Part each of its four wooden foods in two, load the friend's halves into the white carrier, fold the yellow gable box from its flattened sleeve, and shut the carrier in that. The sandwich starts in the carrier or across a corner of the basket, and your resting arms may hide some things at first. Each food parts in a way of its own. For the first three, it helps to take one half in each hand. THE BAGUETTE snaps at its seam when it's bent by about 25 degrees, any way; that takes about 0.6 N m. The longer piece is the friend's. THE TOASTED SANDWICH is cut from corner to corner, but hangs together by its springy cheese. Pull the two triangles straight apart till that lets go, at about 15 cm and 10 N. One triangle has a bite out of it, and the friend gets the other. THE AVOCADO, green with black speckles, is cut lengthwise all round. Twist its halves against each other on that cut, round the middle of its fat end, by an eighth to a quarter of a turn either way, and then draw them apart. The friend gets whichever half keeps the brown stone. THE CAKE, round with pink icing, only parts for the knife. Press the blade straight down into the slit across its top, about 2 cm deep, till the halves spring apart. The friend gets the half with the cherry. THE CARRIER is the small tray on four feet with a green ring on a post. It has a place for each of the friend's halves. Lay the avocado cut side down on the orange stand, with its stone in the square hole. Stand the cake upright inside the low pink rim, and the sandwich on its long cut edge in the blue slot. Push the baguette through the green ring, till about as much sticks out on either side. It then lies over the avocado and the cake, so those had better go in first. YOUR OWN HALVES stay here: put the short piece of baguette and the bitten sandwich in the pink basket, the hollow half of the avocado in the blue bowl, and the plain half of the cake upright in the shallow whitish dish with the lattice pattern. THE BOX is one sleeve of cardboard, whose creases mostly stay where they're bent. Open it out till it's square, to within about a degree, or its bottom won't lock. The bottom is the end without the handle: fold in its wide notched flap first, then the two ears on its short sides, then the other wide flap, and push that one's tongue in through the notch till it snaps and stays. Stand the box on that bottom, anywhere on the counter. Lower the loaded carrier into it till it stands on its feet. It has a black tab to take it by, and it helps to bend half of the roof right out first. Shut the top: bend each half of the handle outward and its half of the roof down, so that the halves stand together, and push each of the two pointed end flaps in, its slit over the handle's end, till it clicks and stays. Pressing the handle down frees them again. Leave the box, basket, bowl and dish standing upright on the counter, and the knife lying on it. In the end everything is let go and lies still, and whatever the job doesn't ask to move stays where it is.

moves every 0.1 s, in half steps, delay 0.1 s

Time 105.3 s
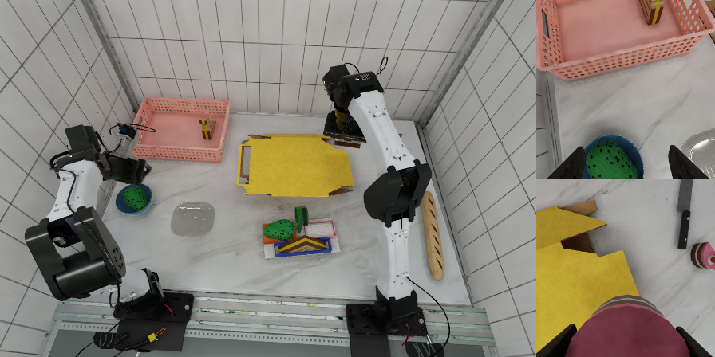C556 R556665402526593528593483467074 L405676385518577562596501471074

R362496470495442510490 L457500489500488500500
R362498466495442510490 L457502489500488500500
R360500464497442512490 L471502492500492500500
R360500464499442512490 L486502497
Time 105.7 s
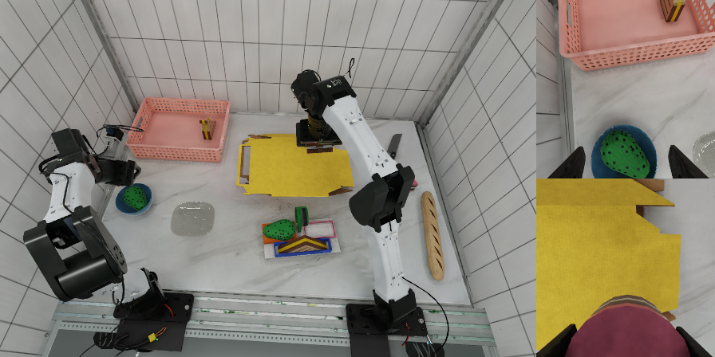C556 R534665396515595529599485498074 L397676383513577563598501479074

R358504465501442514490
R356506467503442514490
R356510469505444516490
R354516469505446516490
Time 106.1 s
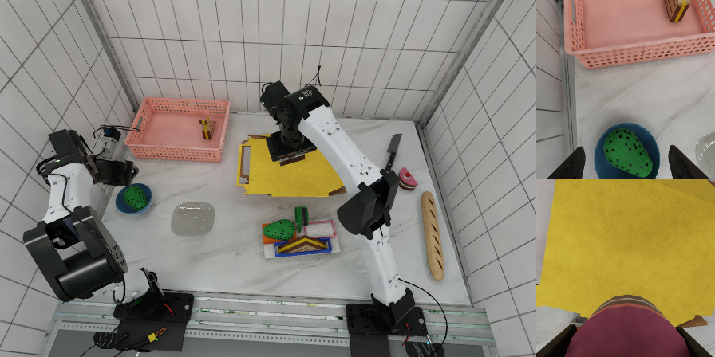C556 R513667387503596528595489528074 L397676383512577563598501480074

R352518469507448520490
R352520469509448521490
R350522471511450523490
R350530471511452523490
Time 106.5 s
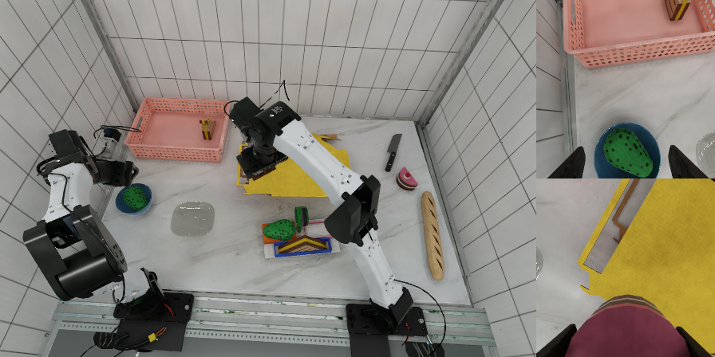C556 R492671379491596527585493552074 L396677382512577563598501480074

R348538473511456523490
R348546473511458523490
R350550471511460523490
R350546469514460525490
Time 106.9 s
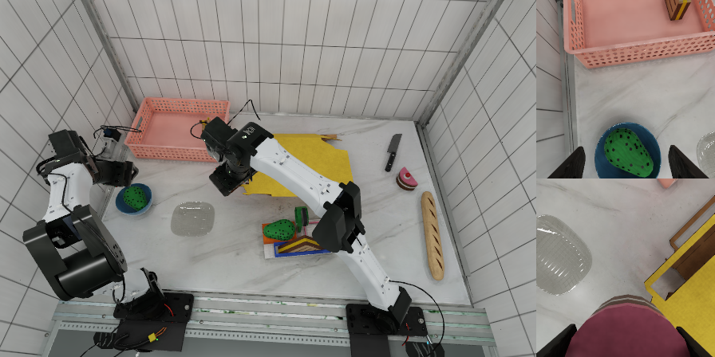C556 R472678371479594526571497570074 L396677382512577563598501480074

R354542465514460529490
R353540459516462531490
R371542462514466529490
R386544469512470527490
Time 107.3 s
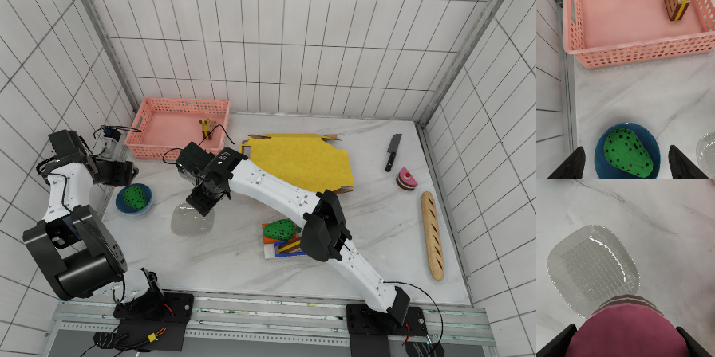C556 R454688363468592524557498582074 L396677382513577563598501480074

R417542487509480523490
R444536503507488520490
R461528510507494518490
R467522514507496518490
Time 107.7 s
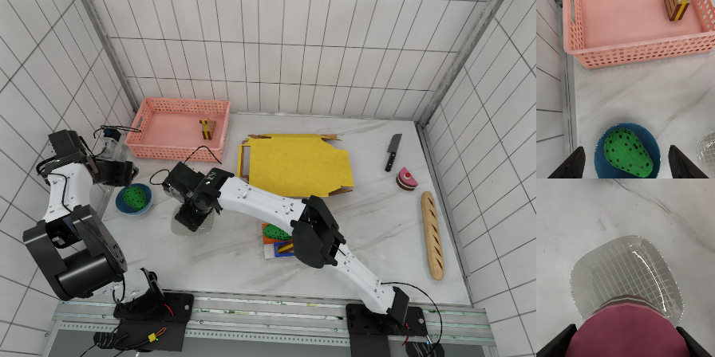C556 R445697357463590522548498588074 L396677383513577563598501480074

R469520514505498518490
R473518516505498516490
R471512514505498518490
R473516514505498516490
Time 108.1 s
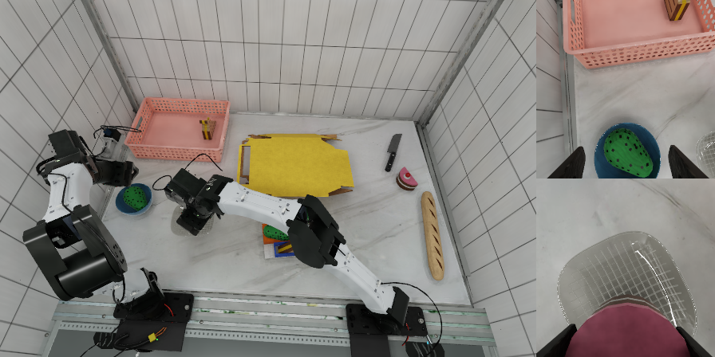C556 R444703358462590522548498588074 L396677383513577563598501480074

R475512512505498516490
R475500512505498516490
R475492512505498514490
R477486511503498514490
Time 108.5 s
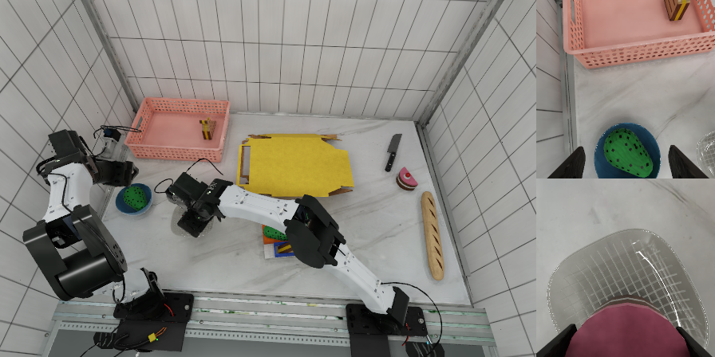C556 R444707358461589523548498588074 L396677383513577563598501480074

R479488509503498512490
R479488511503498512490
R479488509503498512490
R479488511503498512490
R479488509503498514490
R479488509503498514490
R479488509503498514490
R481488509503498512490
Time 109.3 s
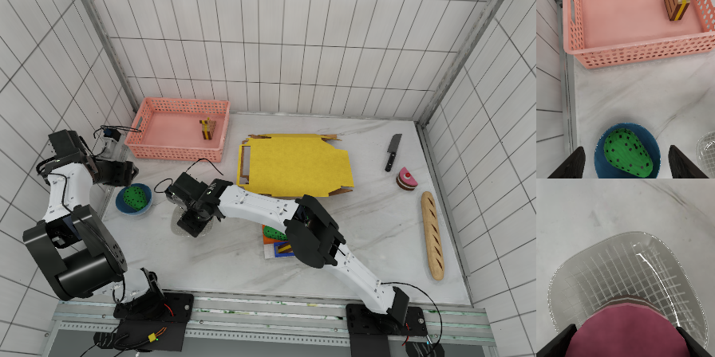C556 R443706358460589523548498588074 L396677383513577563598501480074

R481488509503498512490
R482488507503498510490
R484490507503498510490
R484490507503498510490
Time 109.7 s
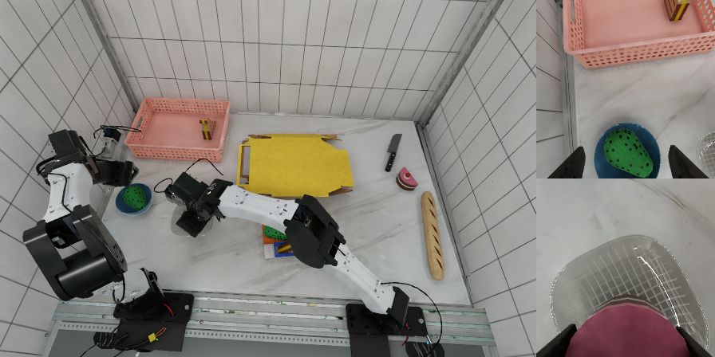C556 R443706358459588523548499588074 L396677383513577563598501480074

R484490507503498510490
R484490507503498510490
R486490507502498508490
R488490507502498508490
R490492507502500506490
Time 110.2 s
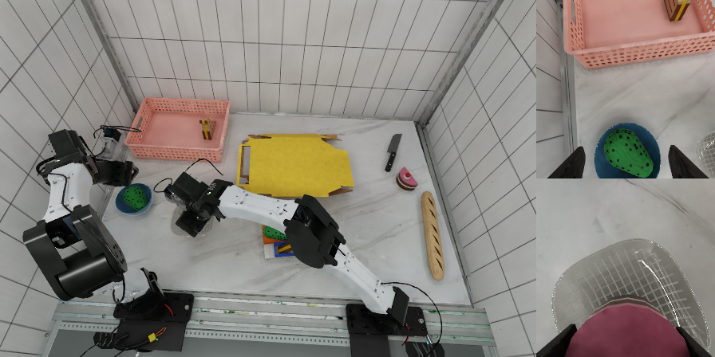C556 R442706358458588523547499588074 L396677383513577563598501480074

R490492507502500506490
R490492507502500506490
R492492506502500506490
R492492506502500506490
R492492506502500506518
R492492506502500506519
R492490506502500506517
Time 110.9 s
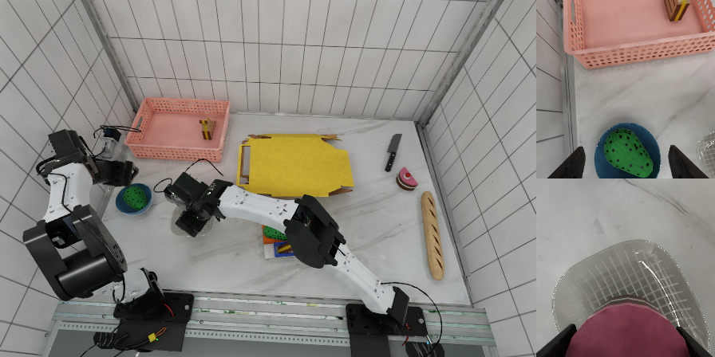C556 R442706358458588523547499588083 L396677383513577563598501480074

R494492504
R496494502
R498494502
R498494502
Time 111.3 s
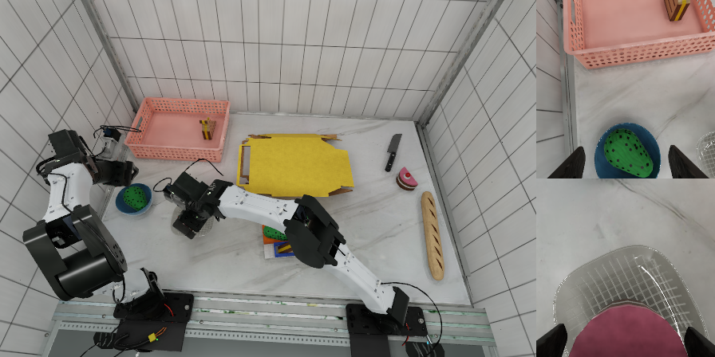C556 R441706359457587524547499588091 L396677383513577563598501480074

R508472498
R516450493
R542418503500502500500
R563380518500506500500
R574372538500508500500
R581388553502510498500
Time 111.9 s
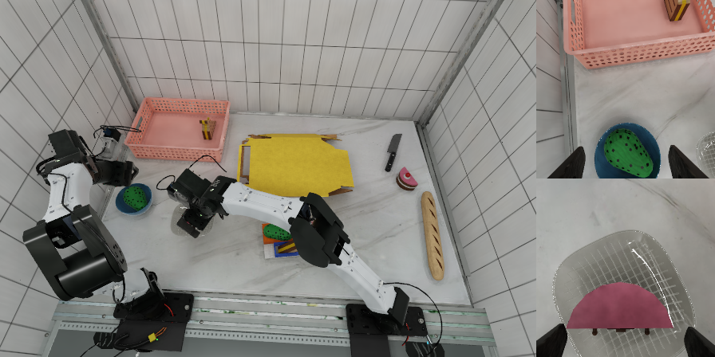C556 R446701359460589523548499588091 L396677383513577563598501480074

R581418555500510494500
R560446534500506494500
R558448527498506494500
R562438528500506494500
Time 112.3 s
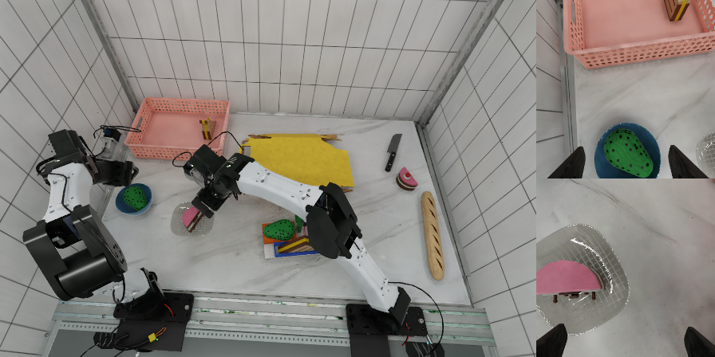C556 R458694369465590525554498584091 L396677383513577563598501480074

R570426536500506496500
R554424529
R564422532502506500476
R568422528500506498476
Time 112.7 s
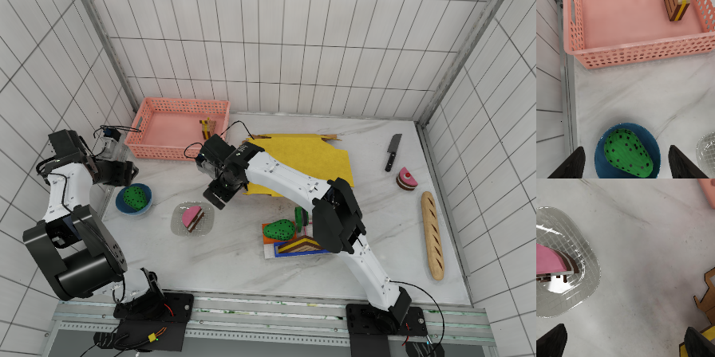C556 R467692374471593524557497582086 L396677383513577563598501480074

R576422529500508496486
R559426518
R567430518500506498500
R571430518500506498500
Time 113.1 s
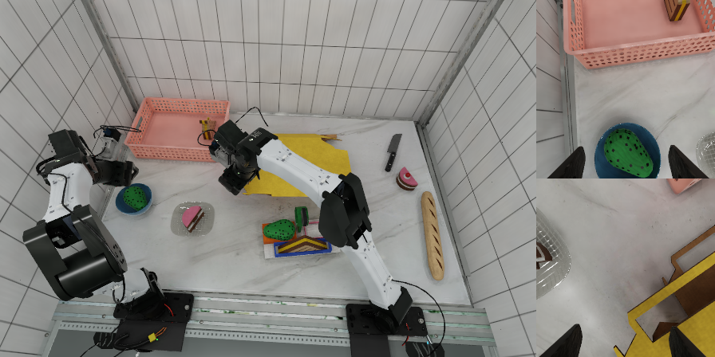C556 R477688380475594523561496579068 L396677383513577563598501480074

R581426521500508498500
R565430516500506500500
R569430516500508500500
R571432514500506500500
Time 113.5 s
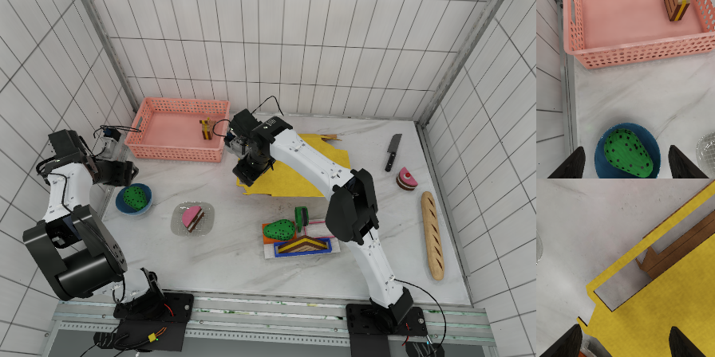C556 R488685385480595522565496576068 L396677383513577563598501480074

R583434515498508500500
R565436510
R569438514500506504500
R569440512502506504500
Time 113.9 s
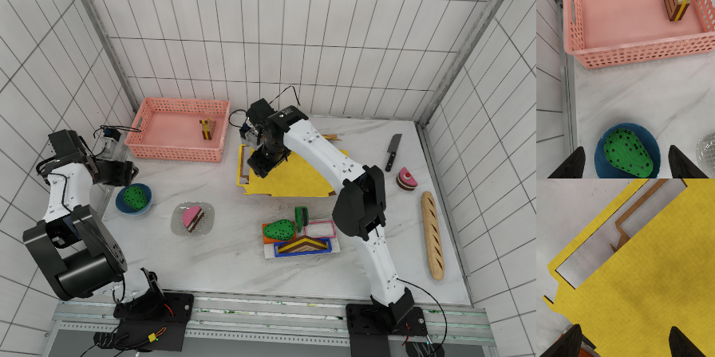C556 R499682389483596521569496572068 L396677383513577563598501480074

R581440513500508506500
R564446506500506504500
R571456508500508506500
R571466508498506506500
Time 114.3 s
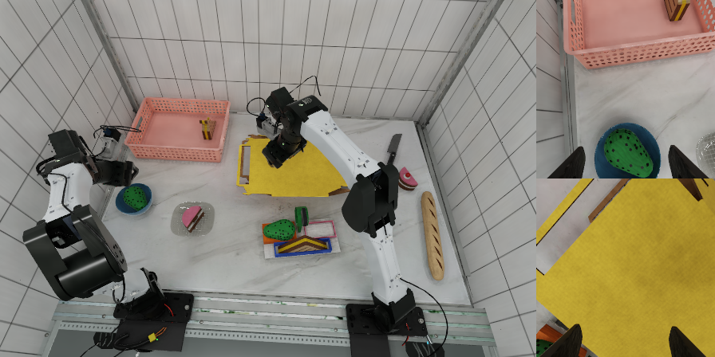C556 R510678394483596522573497568068 L396677383513577563598501480074

R579466511498508508500
R559464508500506508500
R565464510502506508500
R565468510505506510500
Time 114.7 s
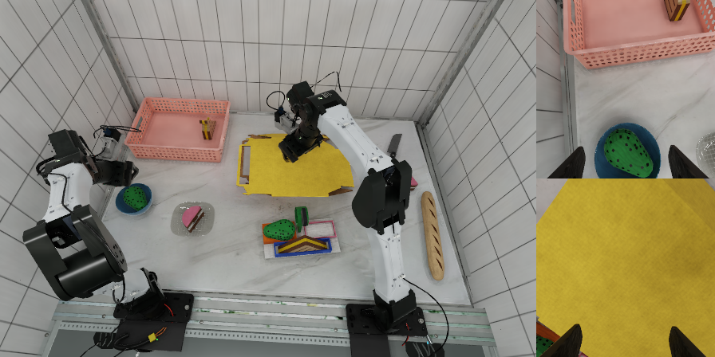C556 R522677398483596521577499564068 L396677383513577563598501480074

R573470514505508512500
R555466513507506512500
R559466518511506513500
R559470516511506513500
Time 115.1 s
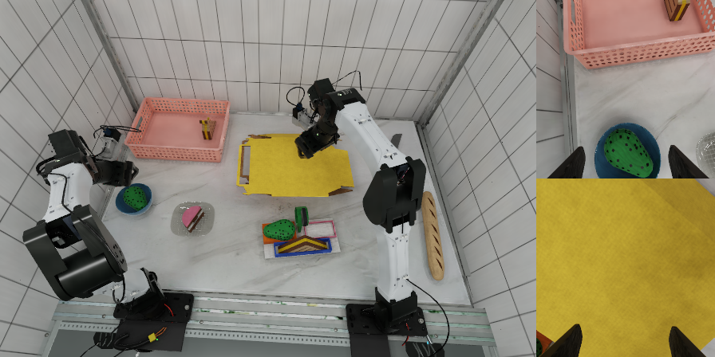C556 R533678401482596522581502559068 L396677383513577563598501480074

R569474518511506515500
R551470517513504513500
R557470519515506513500
R557472517517504513500
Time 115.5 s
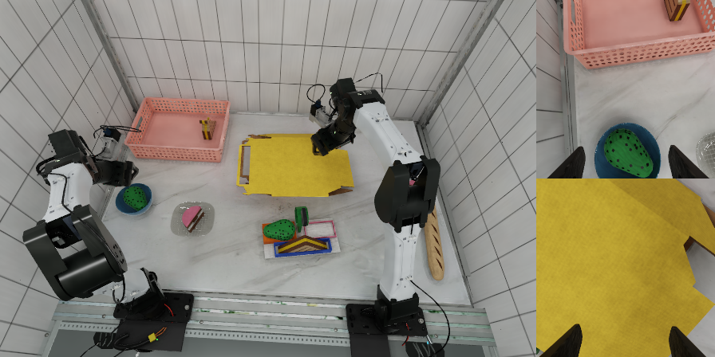C556 R545679404479595524584505554068 L396677383513577563598501480074

R565472518519506515500
R551470515517504513500
R557472519519506513500
R557474517521504513500
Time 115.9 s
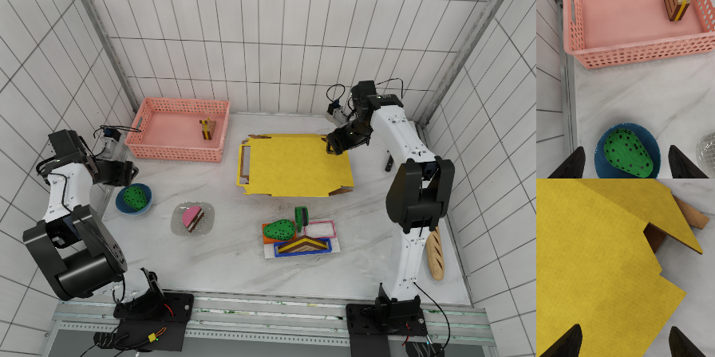C556 R556681407477593529587506549068 L396677383513577563598501480074

R567478514523506515500
R551472513521504513500
R557470515525504511500
R557468513527502510500
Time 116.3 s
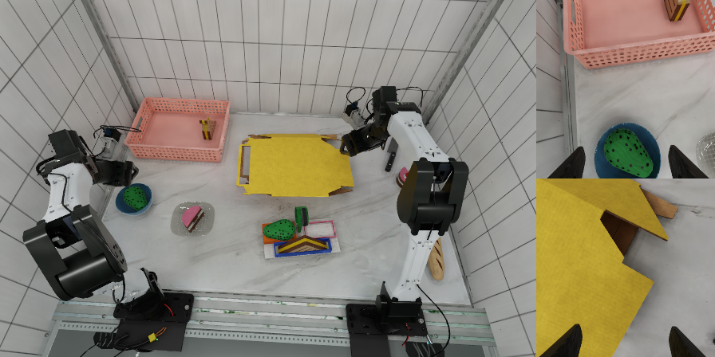C556 R567684408475590534589508544068 L396677383513577563598501480074

R567474508527504510500
R553470509525502509500
R558470506527504508500
R556472503529502508500
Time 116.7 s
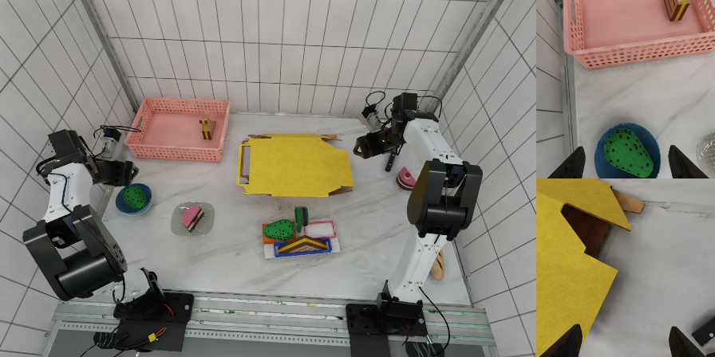C556 R579686409473587542591508540068 L396677383513577563598501480074

R568474498531504508500
R554468503528502506500
R556466501528502504500
R556466495530502504500
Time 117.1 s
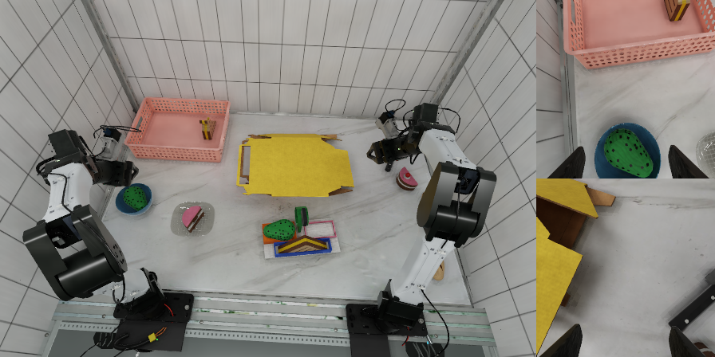C556 R590688407473583549593509536068 L396677383513577563598501480074

R565470486532502504500
R552468491528502502500
R555466489530502500500
R553466485532502498500
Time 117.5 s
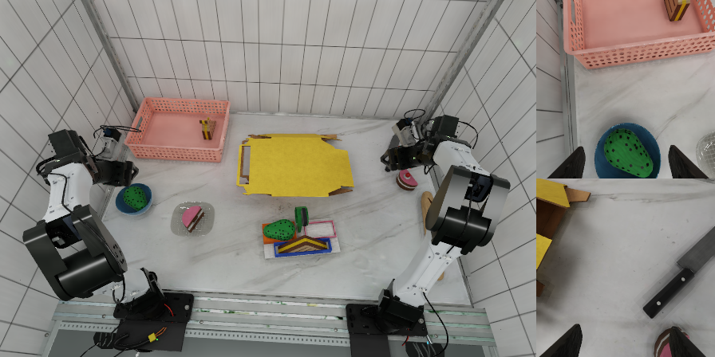C556 R601690404475578557594507532068 L396677383513577563598501480074

R557470477532502498500
R551466483528502498500
R543470489528500496500
R528474492526498496500
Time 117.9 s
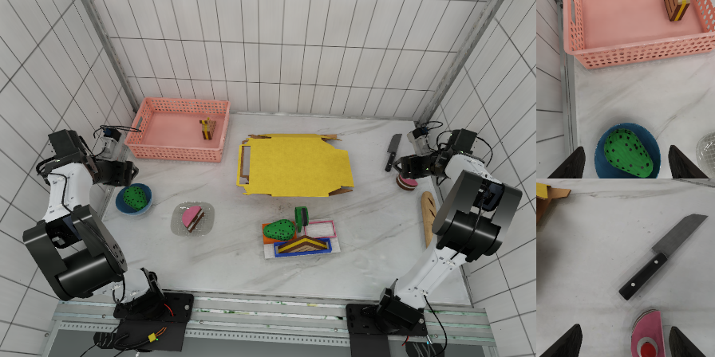C556 R611692399477573565596505528068 L396677383513577563598501480074

R519478489524498497500
R517476491522498497500
R518470495520498495500
R512466501518496495500
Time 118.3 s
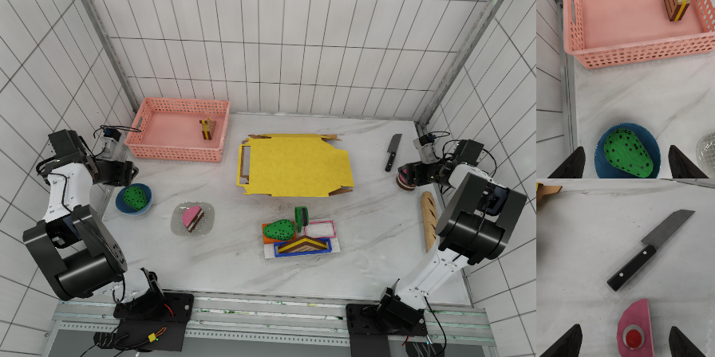C556 R615695396479569569596503527068 L396677383513577563598501480074

R504470504516496497500
R498476504514496497500
R494484502512496499500
R494488502510496499500
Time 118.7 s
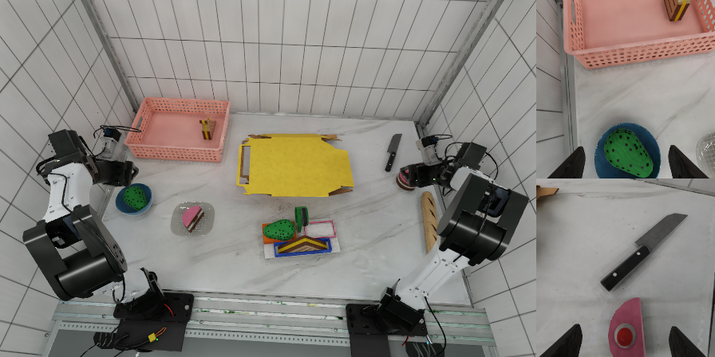C556 R616695397480567571596501527068 L396677383513577563598501480074

R496488502508496500500
R496486502508496500500
R496486502508498500500
R496488500506498502500
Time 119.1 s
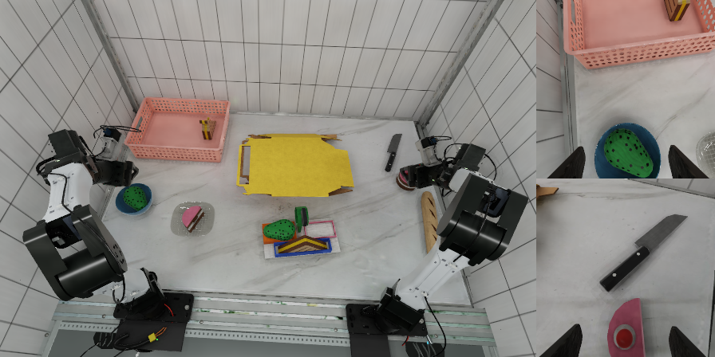C556 R616695397480566572596500527068 L396677383513577563598501480074

R496486500506498502500
R496484500506498502500
R496484500506498502500
R496486500
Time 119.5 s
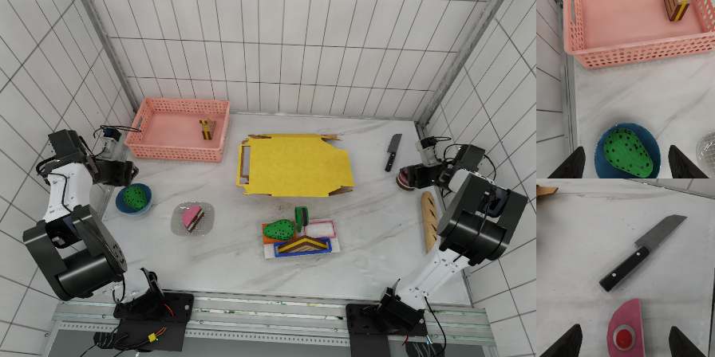C556 R616696397480566572596499527068 L396677383513577563598501480074

R496484500
R494486500
R494486500
R496486500
R494486500
R494486498
R494486498
R494486498
R494484500
R496484500
R496484500
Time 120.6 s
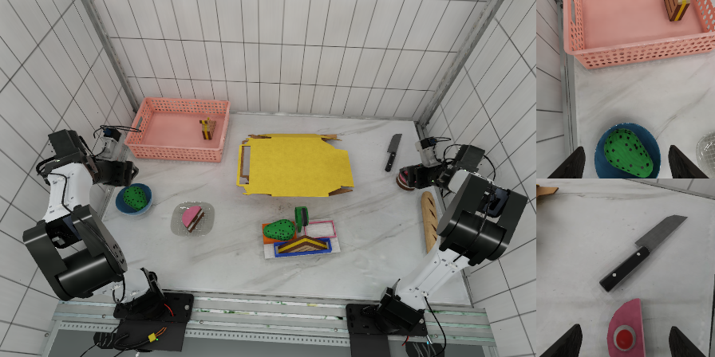C556 R616696397480566573596499527068 L396677383513577563598501480074

R496484500
R498484500
R498486500
R498486500
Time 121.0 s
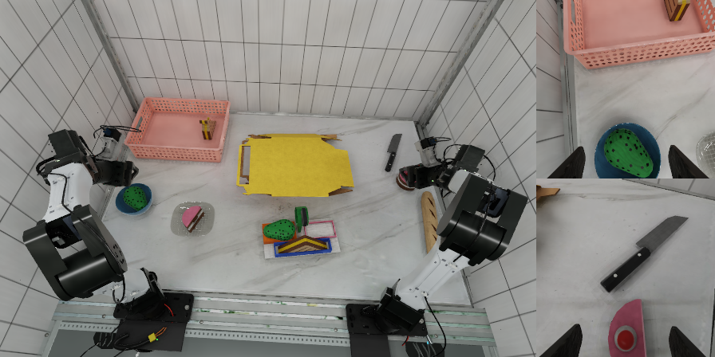C556 R616696397479566573596499528068 L396677383513577563598501480074

R498486500
R498486500
R500486500
R500504498502496500500
R502524498502492500500
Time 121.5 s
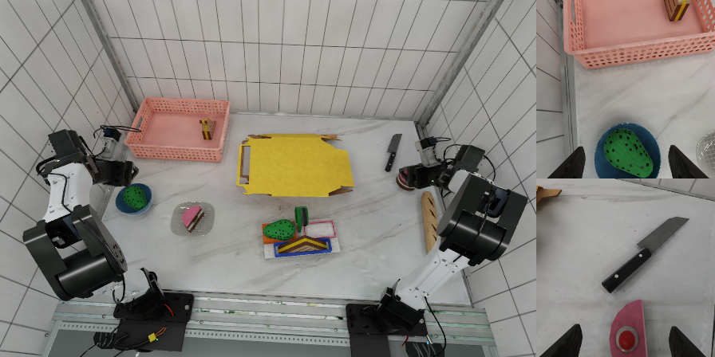C556 R616695397479565573596500528068 L396677383513577563598501480074

R502540498502492500500
R500552498500492500500
R498560498498494502500
R498550498
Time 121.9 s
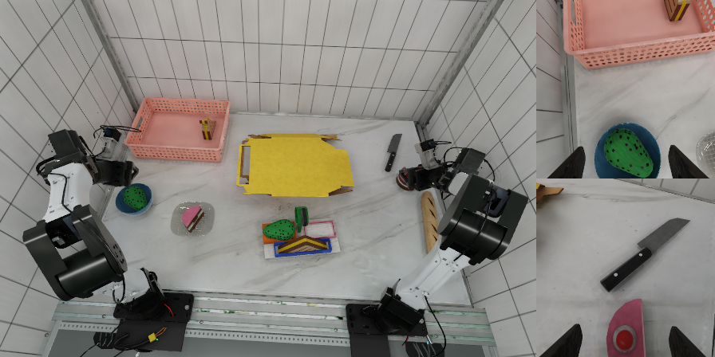C556 R616698396477564574595498531068 L396677383513577563598501480074

R500540500
R502534502
R502538502
R500544500
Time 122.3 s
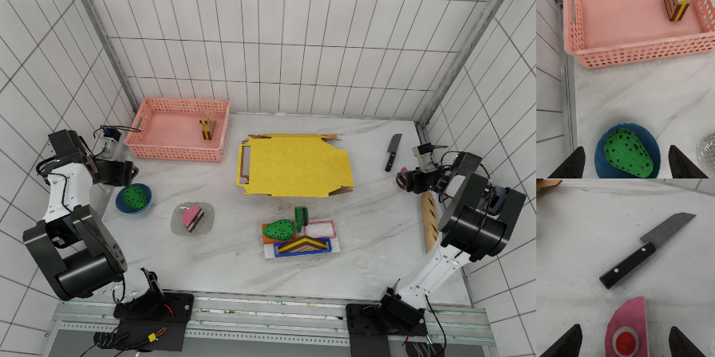C556 R616701397477563574595498531068 L396677383513577563598501480074

R500546498
R500544498
R500536498
R500530498
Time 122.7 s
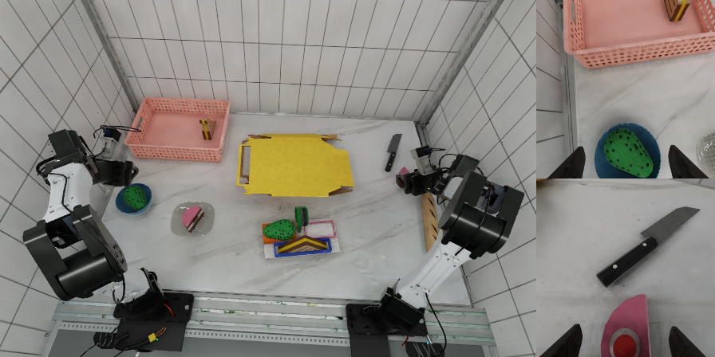C556 R616704397477563574595498532068 L396677383513577563598501480074

R498526496
R498526496
R498524496
R498518496
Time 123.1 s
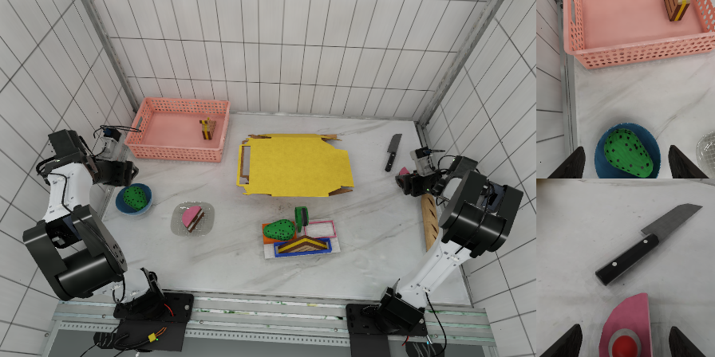C556 R616705397476563574595498532068 L396677383513577563598501480074

R500516498
R500516498
R498516496
R500516496
R500516496
R498516498
R498516498
R498516498
R498516498
R498516498
R498514498
R498506498
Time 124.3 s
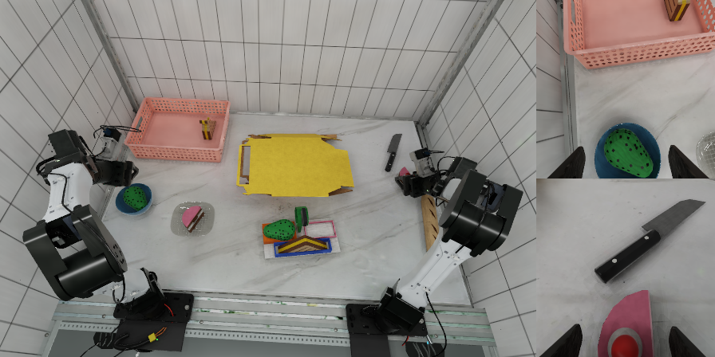C556 R616707396476564573595499532068 L396677383513577563598501480074

hold
hold
hold
R500500500500500500460
R500500500498500500460
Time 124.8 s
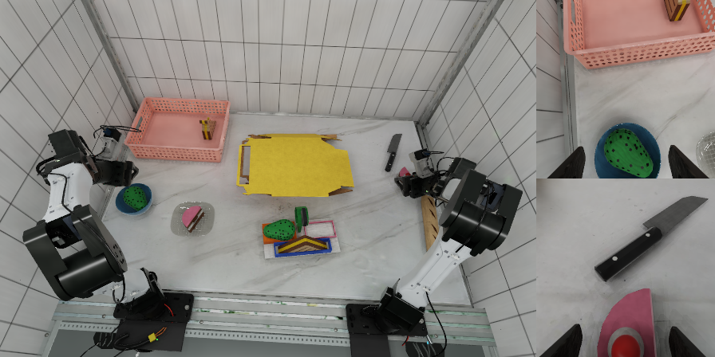C556 R616708396476564573595499532059 L396677383513577563598501480074

R500500500498500500460
R500500500498500500463
R500500500500500500463
R500500500500500500463
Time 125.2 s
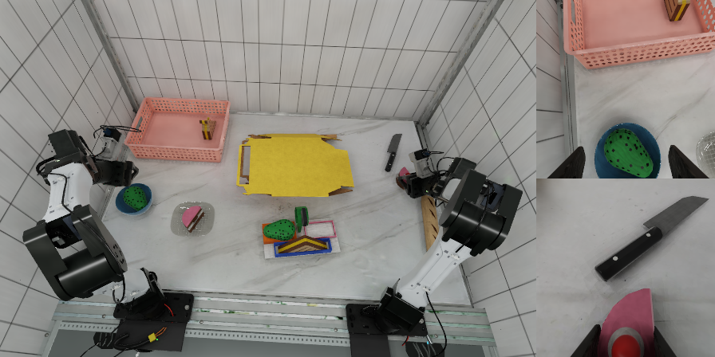C556 R616708396476564573595500532038 L396677383513577563598501480074

R492476500
R482452501
R457426493496492498490
R439400484492486494490
R416418463487466489490
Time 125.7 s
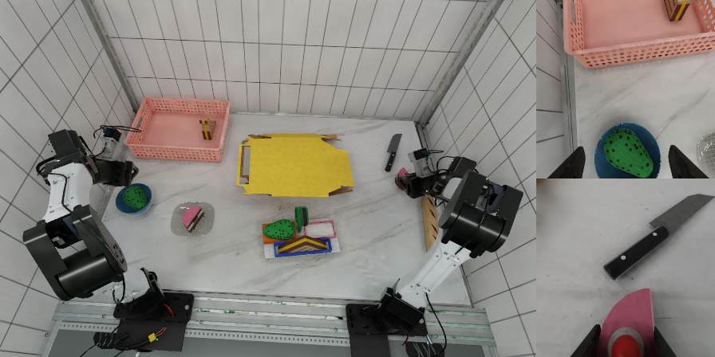C556 R613705395473566570594502534038 L396677383513577563598501480074

R406452442483448485490
R401490414479436485490
R393510394475428489490
R387498387480420497490
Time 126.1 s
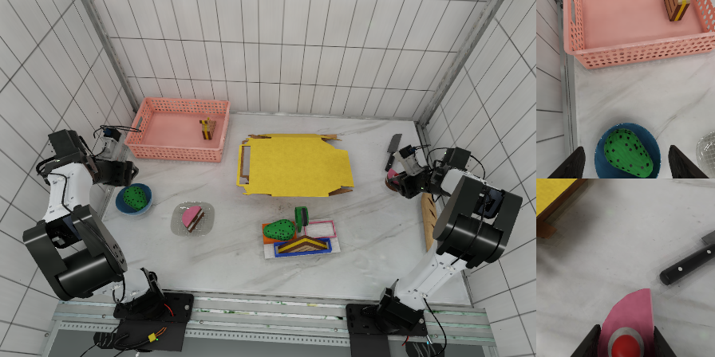C556 R600700387462573557584501555038 L396677383513577563598501480074

R383480383486416501490
R381464383492416508490
R381450383497418512490
R377440387501420518490
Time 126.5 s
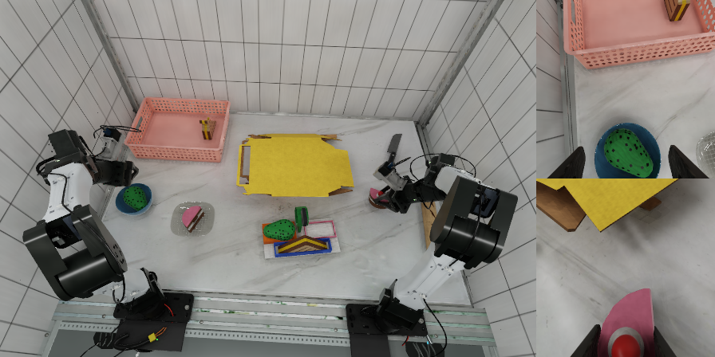C556 R584702372445578531556506582038 L396677383513577563598501480074

R373434391501422522490
R364438404505426524490
R357440415508432526490
R352454433511444523490
